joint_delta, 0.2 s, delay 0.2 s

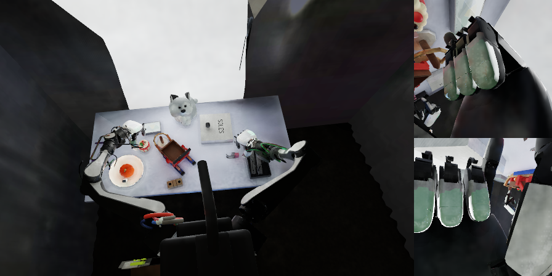R joints -65 -45 55 2 37 -50, 386 -233 53, -22 52 -83, -92 -39 -1, 39, tips 29 99 70, 35 37 77, 15 70 -3, 30 67 -19, 44 66 -31. L joints 37 -52 88 65 -24 -17, 488 342 90, -13 -13 -98, 95 -31 -8, 82, tips 3 -129 86, 3 -23 91, 16 -80 19, 36 -79 13, 54 -79 7. Camera -182 -5 1281, 48 -3 -88, -9 -100 -1

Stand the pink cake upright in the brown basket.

R500506504497487498499t500500500i500500500 L512495507459489529505t500501500i500499500
